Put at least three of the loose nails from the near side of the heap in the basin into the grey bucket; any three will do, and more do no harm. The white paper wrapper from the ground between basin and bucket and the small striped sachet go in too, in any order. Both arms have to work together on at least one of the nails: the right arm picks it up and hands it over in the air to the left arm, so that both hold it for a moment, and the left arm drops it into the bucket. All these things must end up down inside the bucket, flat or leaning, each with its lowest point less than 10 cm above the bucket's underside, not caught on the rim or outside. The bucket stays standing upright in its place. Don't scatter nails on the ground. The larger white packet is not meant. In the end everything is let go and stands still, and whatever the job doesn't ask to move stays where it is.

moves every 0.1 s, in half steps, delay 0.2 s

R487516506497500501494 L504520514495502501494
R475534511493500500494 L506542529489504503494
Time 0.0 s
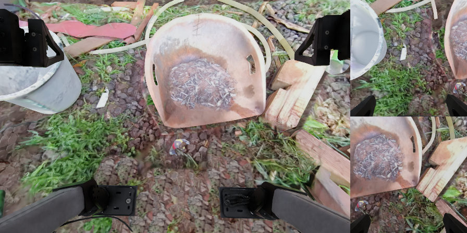C569 R565565306499589546600501501092 L430564307501589546600499499092

R452566523487502499485 L511580555479506504484
R437586532484504500488 L514606575472508504488
R431600543482506499481 L514620587471508506481
R434606549481512496487 L510622589472506509487
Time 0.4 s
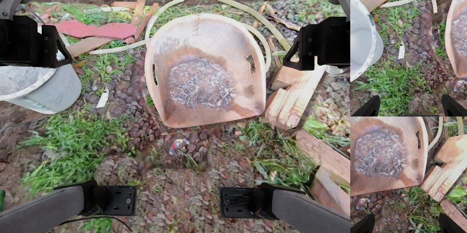C569 R556576308496592538600503505072 L432578315503594533600499494072

R432606553483512497481 L506624580472506509483
R430604552483514497487 L499628572469506509490
R431606550483514497480 L491636555466508510495
R429606549483512497486 L486640540464510509500
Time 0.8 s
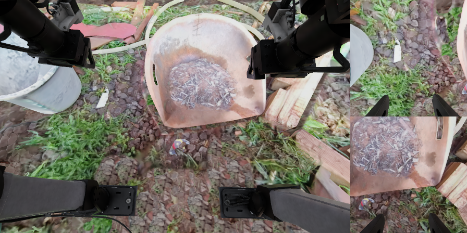C569 R544592313496596526600502505050 L434596326502599517599500490052

R430612544481512496481 L479638527464514509500
R432616541479510497488 L475638515463516511500
R441620533479510497494 L467622508469516509500
R448618530480508498500 L463606504474514508500
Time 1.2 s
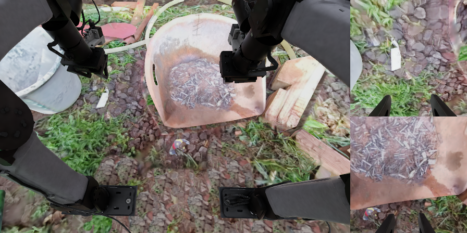C569 R531613321498599512600501502025 L432624331499600494599500485052

R457600526485508498500 L452584502484512507500
R462586522486506501500 L443572499492508505500
R471558518492504502500 L446556496495504504500
R475536515494504503500 L456550488494504503500
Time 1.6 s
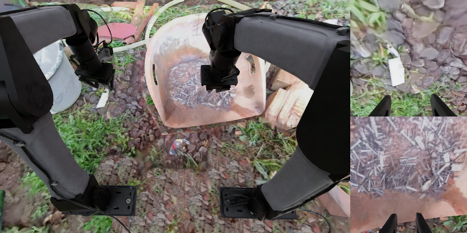C569 R526631323501600502600499500025 L426637332497599488598501481052

R479512511 L475536487492506502500
R482502508 L486524485492506502500
R485500503 L492516482490504501500
R487500499 L493514480490502501500
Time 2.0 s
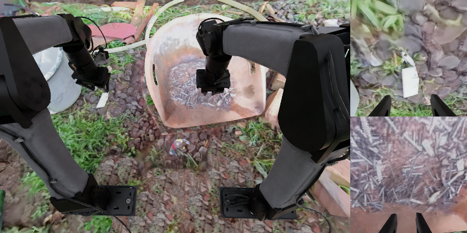C569 R525634325501600502600499499025 L423641333496599490598502480052

R487500499 L493512477489502503500
R490500497 L493512477487502502500
R495500492 L494510478488502500500
R501500491 L497508482490500501500
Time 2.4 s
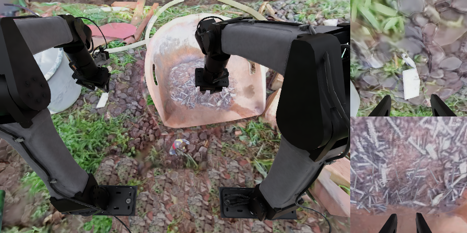C569 R523634326500600502600500499025 L422641333496599490598502480052

R503500490 L497502485493500500500
R503500490 L501498487
R503500490 L502498489
R503500495 L502498492
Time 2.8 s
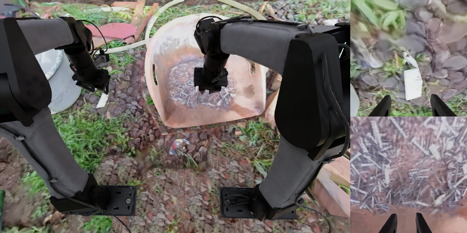C569 R523634326499600501600501498025 L422642332495599487598502479052

L501498494
hold
hold
hold
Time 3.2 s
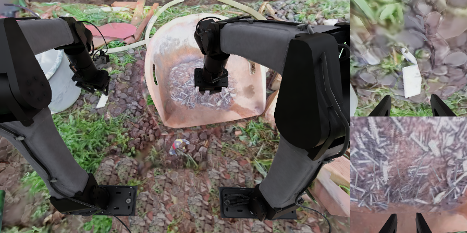C569 R523634325500600500600500498025 L422642331495599485598501479052

hold
R512506507502484501500 L500512493490498497500
R525512513501468503500 L498526487481494493500
R536518517501454503500 L497524489482494494500
R543522521502446504500 L498512499490496497500
R541522524504446505500 L503508502
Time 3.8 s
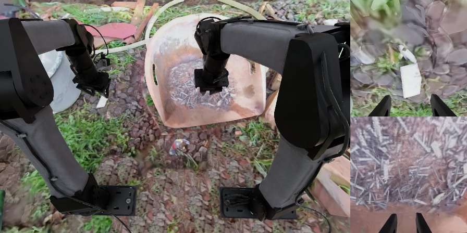C569 R525635326499600499600501509025 L421646328497597477598499480052

R532520524504450505500 L503512506
R525520521504456505500 L503520506
R517516519506464506500 L503524506
R516510521506470506500 L503526511505498499500
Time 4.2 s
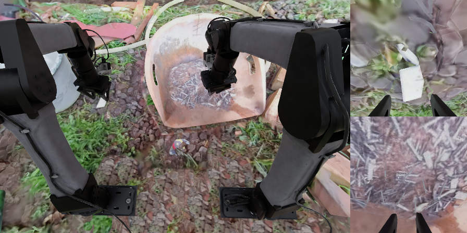C569 R531638327499600496595502532025 L421648326497597474598498481052

R516510521508472507500 L502526513507498500500
R517510522506474506500 L502528513508498498500
R519512523507474504500 L502528513508498498500
R518512525507474504500 L501528514508498498500
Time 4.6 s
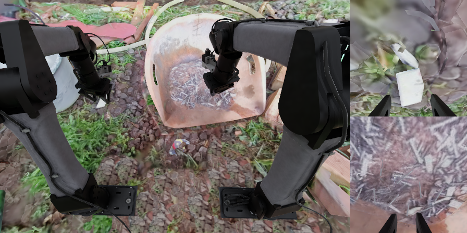C569 R533639328498600496591504542025 L421650325497596474598497481052

R512508523509480505500 L500524516507498500500
R507504523509486505500 L500524516507498500500
R503500523509492505500 L500524516507498500500
R502500520509494505500 L500524516508498498500
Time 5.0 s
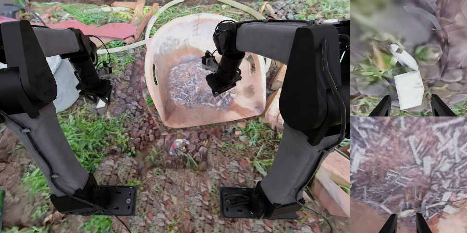C569 R535640328498600495586505550025 L421651325497596474598497481052

R502502520509496505500 L500524516508498498500
R503502518507498504500 L500524516508498498500
R503502515508500502500 L500524516507498500500
R501502510 L500524516507498500500
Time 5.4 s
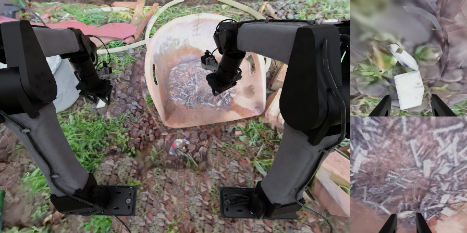C569 R535640330496600497585505552025 L421651325497596474598497481052

R500502504 L500524516507498500500
L500524516508498498500
R500502496 L501524517508498498500
R501502494 L501524517508498498500
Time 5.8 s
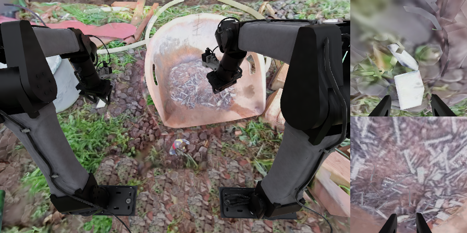C569 R535640332496600500585504552025 L421651325497596474598497481052

R502502492 L500524516507498500500
R502502492 L500524516507498500500
R501502494 L500524516507498500500
R500500496 L501524517508498498500
L500524516508498498500
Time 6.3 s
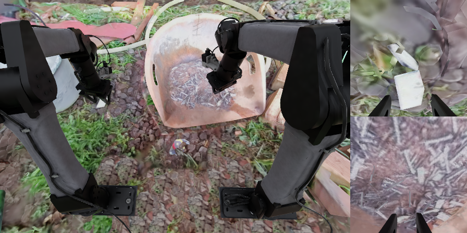C569 R535640331496600499585504552025 L421651325497596474598497481052

L500524516508498498500
L500524516507498500500
R504516500 L500524516507498500460
R506534501 L500524516507498500460
R506530501 L504522514506498497466
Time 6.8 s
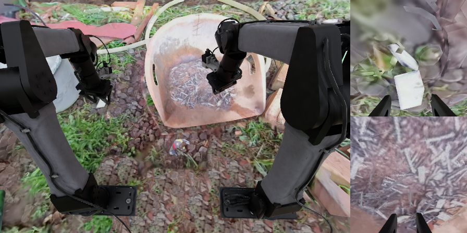C569 R535641331496600499585504552025 L421651325496597474598498481034

R504524505 L504522514506498497473
R501514505 L504522514506498497473
R501512505 L504522514506498497473
R501512503 L506500517506498497490
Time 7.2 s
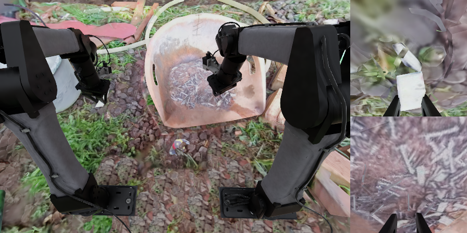C569 R536643331496600500586504551025 L421651325496597474598499481028

R501512503 L507480523506498497490
R502510501 L507480523506498497490
R502510501 L514466524506498497490
R501508503 L519456523505498496490
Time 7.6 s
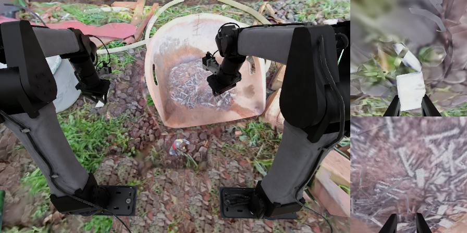C569 R536645331496600499586504551025 L421651326496597475598499480028

R499508502 L525450521
R500508500 L525448517
R501508498 L527450514
R499506497 L530452513
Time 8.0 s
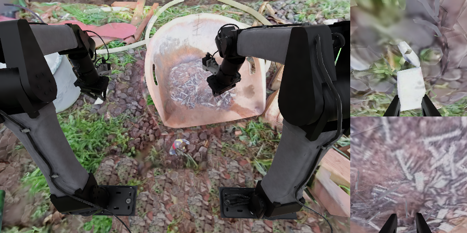C569 R536645332496600500586504552025 L420647327496597475598499480028

R500508496 L529450515505496496490
R500508496 L529450517506496497490
R500508496 L528450516506496497490
R500508496 L527450518506496497490
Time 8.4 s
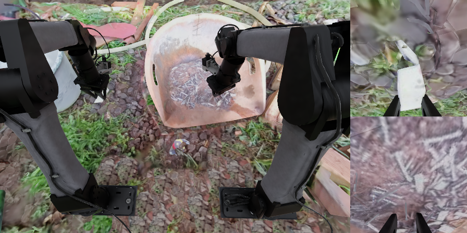C569 R536646332496600500586504552025 L422646327496596474598499480028

R500508496 L524452519508496495490
R500508496 L520456517508496495490
R500508496 L520462514508498495490
R501508494 L520462514508498495490
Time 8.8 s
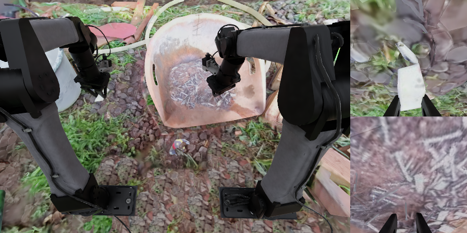C569 R536646332496600500586504552025 L422644328496596473598499481028

R501508494 L521464515509498496490
R501508494 L521464515509498496490
R501508494 L517464515509498496490
R501508494 L511468513508498498490
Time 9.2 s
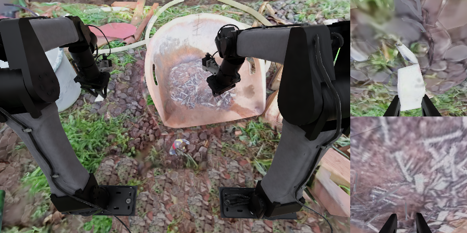C569 R536646332496600500585504552025 L424643328497596474598498481028

R501508494 L505480508
R501508494 L502496501
R501508494 L501504498
R501508494 L501506498
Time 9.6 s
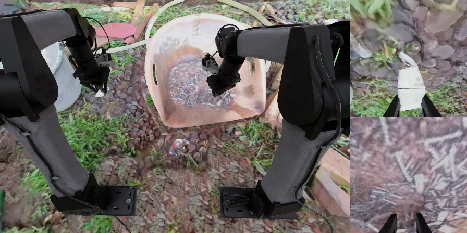C569 R536646332496600500585504552025 L425639330498597477598498482028

R501508494 L501506498
R501508494 L499506497
R501508494 L498506499
R501508494 L498506499
R500508493 L498506499
R501508494 L498506499
R501508494 L498506499
R501508494 L498506499
R501508494496498500475 L508478498
R501508494496498500475 L515452497
R495508492495498501491 L525404496509500501490
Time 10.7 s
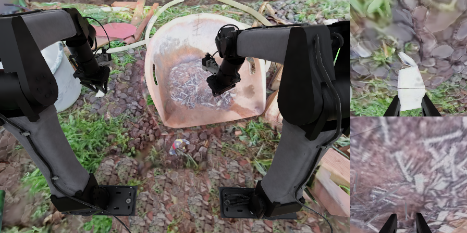C569 R537646332496600501586503551005 L426638330498597477598498482028

R494508490 L531360499521500501490
R494508490 L528326500537498501490
R496508491 L524314503547498500490
R496508491 L521320501549498499490
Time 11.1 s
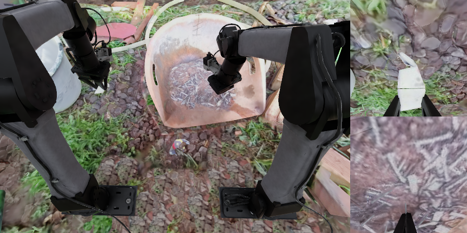C569 R537646333496600501586503552001 L430620330497599488598501480028

R496508491 L521332501549498499490
R496508491 L508346502552498498490
R496506491 L494354503554498499490
R498486492 L456378504543498502490
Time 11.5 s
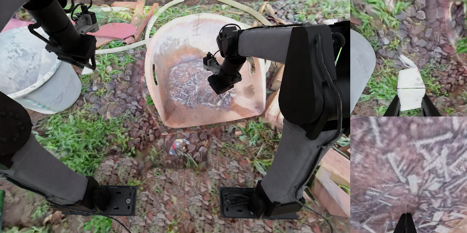C569 R537646333496600501586503552001 L432597330496599510598506481028

R498464492 L425398509533500508490
R500426493 L379436512519500511490
R501388494 L357464506510502515490
R500394504 L347486507504506516490
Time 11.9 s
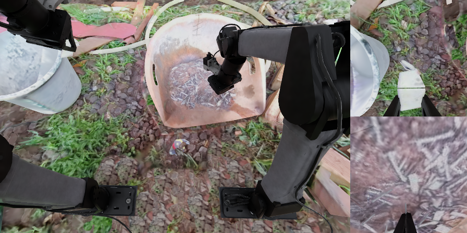C569 R537644331496600497586505552001 L420580329492596528598512487028

R499412506506500501499 L345500511500508516490
R500430500506500501499 L346510513500512516490
R500436504509500501499 L347510514501512517490
R499436509511500502499 L366532514497512512490
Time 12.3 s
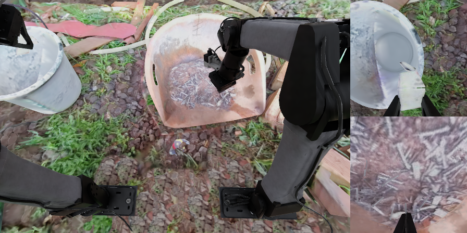C569 R537640330496600494585506552001 L398580328486596526598517490028

R498438511511500502499 L384552520493512508490
R498442515512500503499 L418586521486514496490
R496458514511500502499 L443606522479512488490
R499478506 L465618519477510484490
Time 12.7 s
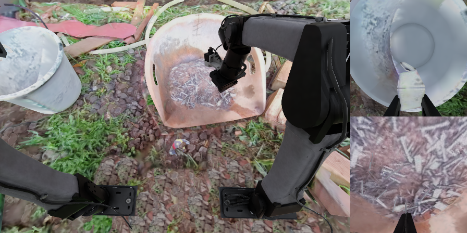C569 R537634331496600497585505552001 L379590327487598517598515486028

L478620517476508481490
R500504500 L485620510478506482490
R499504502 L489622507478504482490
R499504502 L490620506488502488490
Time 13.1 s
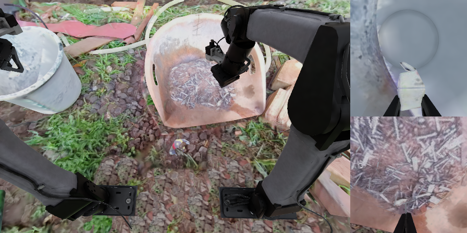C569 R537631331495600499585505552001 L377607328496600504598505482028

R501504503 L490622506495502492490
R501504503 L486620508
R501504503 L479612520508502502490
R499504502 L477594523511502504490
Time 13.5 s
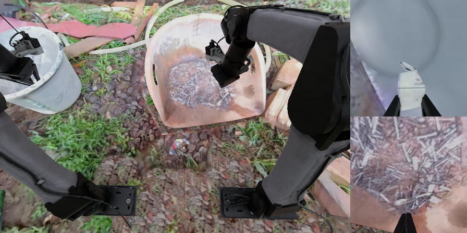C569 R537631331495600499585505552001 L379624326503600494598496482028

R499504502 L477578523511502504490
R499504502 L478550522510502503520
R501504503 L479534520510502503520
R501504503 L485526514506502501518
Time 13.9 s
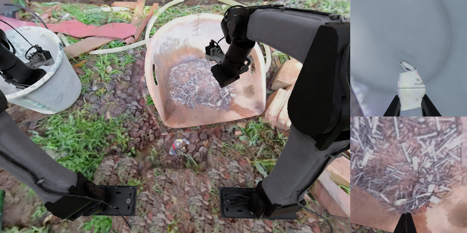C569 R537631331495600499585505552001 L378634327502600496598498482037

R501504503 L487524511
R499504502 L489524507
R499504502 L490524506
R499504502 L491522504
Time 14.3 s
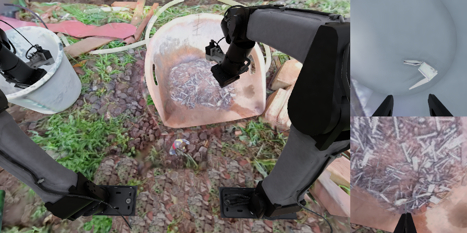C569 R537631331495600499585505552001 L377635328501600497598499482046

R501504503 L492514502
R501504503 L496508500
hold
hold
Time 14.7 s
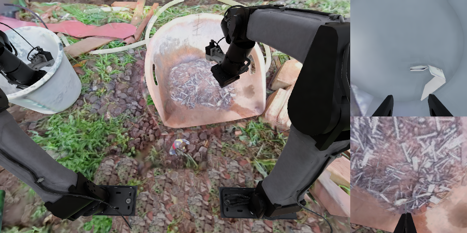C569 R537631331495600499585505552001 L376637329501600498598499481046

hold
hold
hold
hold
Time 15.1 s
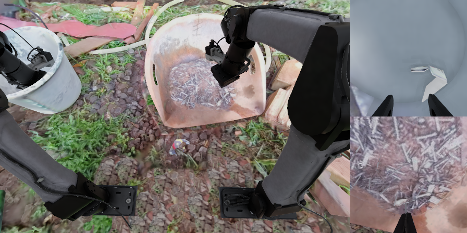C569 R537632332495600499585505552001 L376637329501600498598499481046

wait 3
L500468500
L500438500
L500386500
L500344500
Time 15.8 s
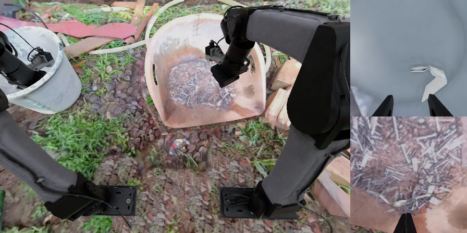C569 R537632332495600499585505552001 L376634329501600498598498481046

L506322494511500509500
L514320480520500514500
L532338465525500517500
L537334469534500525500
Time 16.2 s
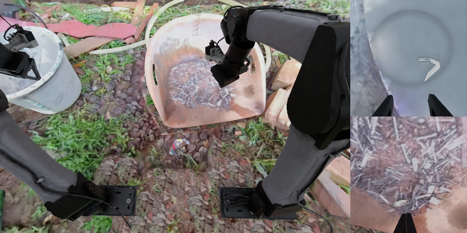C569 R537632332495600499585505552001 L374613332496600506598505481046

L572366461528502516505
L596398464522504510505
L625440462512506503508
L643466459508504498506
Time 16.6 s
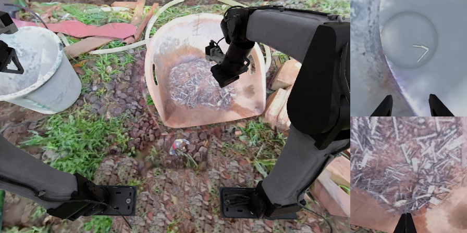C569 R537632332495600499585505552001 L383596323490598515597512481051

L649476453508502498508
L647476452510498499505
L644476453511496497507
L641478451511496497505
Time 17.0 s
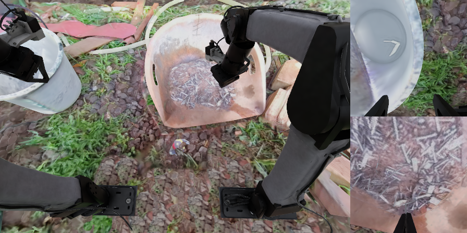C569 R537632332495600499585505552001 L408596314495599512596508473061

L640482448509494496508
L640486443508492495505
L640490441506490494508
L638494435503490495506
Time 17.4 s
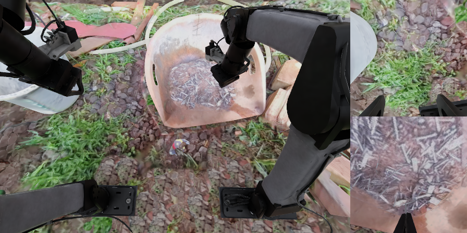C569 R537632332495600499585505552001 L436595305500599513594505466072

L636502431501488494509
L632508429500488493506
L625520430501486494507
L624528436504484493504
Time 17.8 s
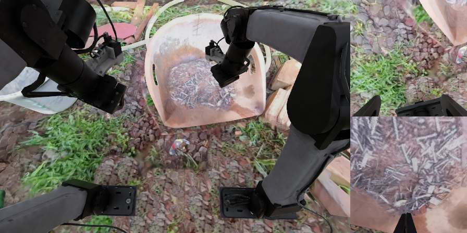C569 R537632332495600499585505552001 L458598296504599511592500461081

L619544447511484493500
L618556461519484491500
L605580471524486491500
L597598485529488490500
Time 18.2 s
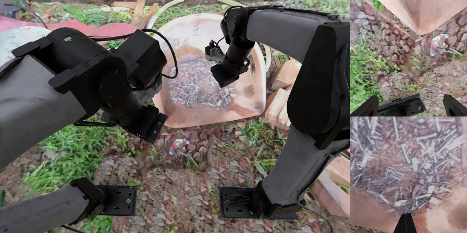C569 R537632332495600499585505552001 L480609280505600505590498457085

L587606498529488490500
L585602509531490486500
L577586527531490483500
L565576539527490481500
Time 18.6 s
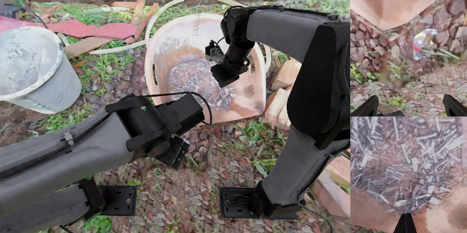C569 R537632332495600499585505552001 L488627272502600508589501455085

L551554547524490484500
L541536545523490485500
L535512539522492487500
L525496533519494491500
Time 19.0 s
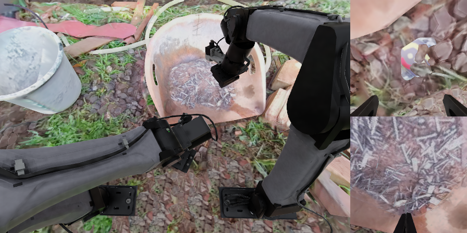C569 R537632332495600499585505552001 L493640274505599511590500457085

L518490529518494492500
L511490525515494495500
L508490521514494496500
L507490520513494498500
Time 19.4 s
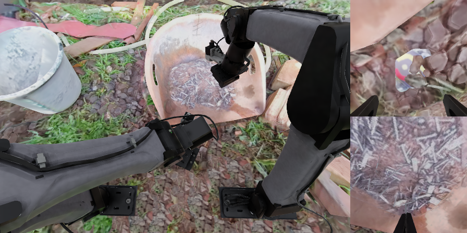C569 R537632332495600499585505552001 L496641275509599514590498457085

L506490517513494498500
L505490512508496498500
L505492508505498499500
L505494503
